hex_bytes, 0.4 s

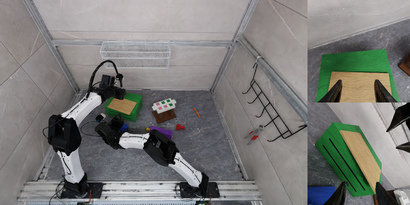R -221 752 515, -1 24 97, 61 -77 20, 44. L -202 673 659, 26 68 69, 93 0 -36, 50. Camera 877, 1 76 65, 100 -1 0

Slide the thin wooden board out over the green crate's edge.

86579F84781583879785B80A8007FF80580D805743
